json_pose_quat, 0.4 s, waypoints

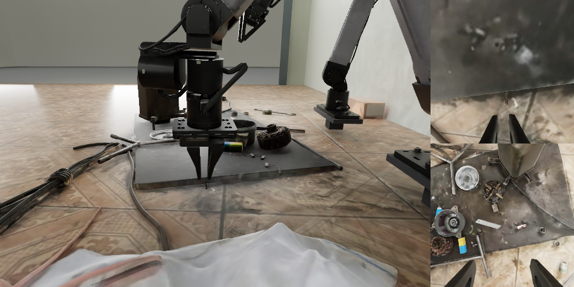R 296 -283 276, 45 9 -89, 11 -99 -4, 63. L 367 187 24, 3 -9 -100, -99 -17 -1, 14. Camera 316 645 218, 7 -95 -30, -100 -7 0
{"right": {"position": [0.296, -0.283, 0.276], "rotation": [0.034, -0.971, -0.049, -0.232], "gripper": 0.063}, "left": {"position": [0.367, 0.187, 0.024], "rotation": [0.025, 0.763, -0.645, 0.039], "gripper": 0.014}}

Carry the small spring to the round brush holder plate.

{"right": {"position": [0.295, -0.283, 0.276], "rotation": [0.034, -0.971, -0.049, -0.231], "gripper": 0.061}, "left": {"position": [0.364, 0.191, 0.012], "rotation": [0.025, 0.764, -0.645, 0.027], "gripper": 0.015}}
